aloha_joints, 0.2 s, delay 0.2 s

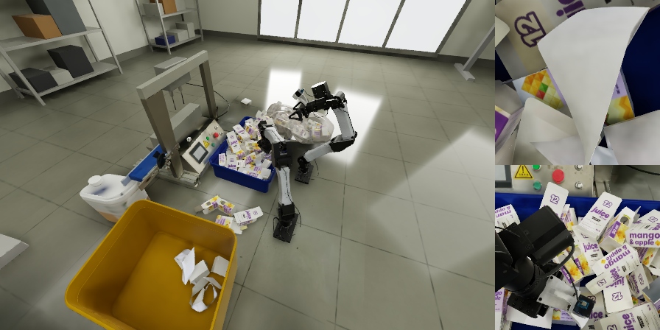R joints -9 51 107 -89 -6 -10, 143 -224 440, 85 -2 -53, 2 -100 7, 95. L joints -53 123 113 -63 7 60, 276 -184 133, 7 -31 -95, -90 39 -20, 41. Camera -44 810 1017, 30 -65 -70, -91 -42 0
[-0.928, 2.147, 1.972, -1.093, 0.130, 1.055, 0.43, -0.158, 0.886, 1.872, -1.553, -0.111, -0.166, 1.00]

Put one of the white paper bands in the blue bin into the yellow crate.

[-0.941, 2.168, 1.925, -1.018, 0.122, 1.035, 0.42, -0.158, 0.886, 1.872, -1.553, -0.111, -0.166, 1.00]
